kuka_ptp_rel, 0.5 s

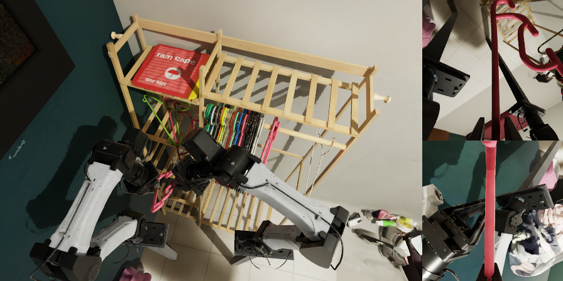R joints 59 73 79 -58 -24 99, 106 80 284, -7 68 -73, -55 -64 -54, 5. L joints -10 57 61 -91 17 -50, 118 159 195, 0 -29 -96, 64 -74 23, 22. Camera -121 -35 921, 51 3 -86, 8 -100 1

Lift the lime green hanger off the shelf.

R: PTP_REL {A1 -0.33, A2 -2.13, A3 -1.09, A4 -3.09, A5 -0.94, A6 2.04}
R: GRIP(0.0)
L: PTP_REL {A1 3.13, A2 7.52, A3 3.36, A4 6.23, A5 -11.81, A6 2.76}
L: GRIP(21.7)
